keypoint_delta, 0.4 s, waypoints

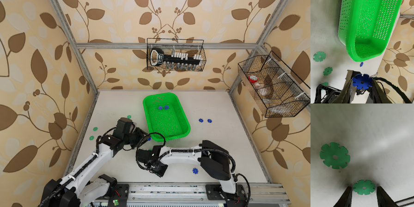R 7 869 219, 0 100 0, 86 0 -52, 38. L -45 722 350, 70 63 34, 53 -78 34, 31. Camera 882, 0 77 64, 100 0 0

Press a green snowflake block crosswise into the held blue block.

R501504500514500492487500509 L500500500494509496506491504
